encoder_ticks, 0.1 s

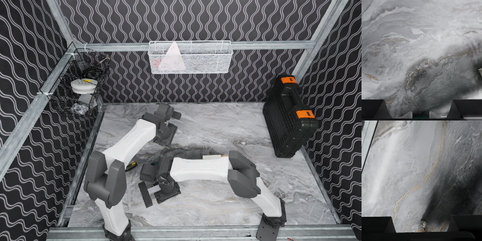R joints 19 128 105 -63 -4 -38, 150 81 34, -5 8 -100, 94 33 -2, 25. L joints 21 103 87 -50 0 0, 334 104 123, 35 -22 -91, -51 -86 1, 27. Camera -143 86 874, 64 -7 -77, -12 -99 -1
2265,3508,3243,1330,2003,1613,25,2292,3215,3036,1478,2052,2047,27

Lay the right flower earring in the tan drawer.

2263,3512,3217,1368,2003,1613,26,2292,3215,3036,1478,2052,2047,28
